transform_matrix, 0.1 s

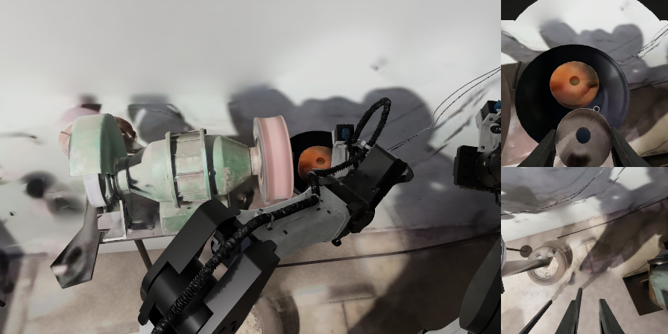R 296 -432 148, 49 -18 -85, -37 -93 -1, 21. L 366 -214 103, 75 -20 -63, -22 -97 4, 53. Camera -74 43 765, 60 -12 -79, -20 -98 0
right matrix: 0.791 -0.373 0.486 0.296 -0.324 -0.928 -0.185 -0.432 0.520 -0.011 -0.854 0.148; gripper: 0.021
left matrix: 0.625 -0.221 0.748 0.366 -0.107 -0.974 -0.198 -0.214 0.773 0.044 -0.633 0.103; gripper: 0.053

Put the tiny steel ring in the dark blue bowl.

right matrix: 0.749 -0.407 0.523 0.297 -0.334 -0.914 -0.232 -0.437 0.572 -0.001 -0.820 0.166
left matrix: 0.658 -0.240 0.714 0.372 -0.178 -0.971 -0.162 -0.204 0.732 -0.021 -0.681 0.084; gripper: 0.013
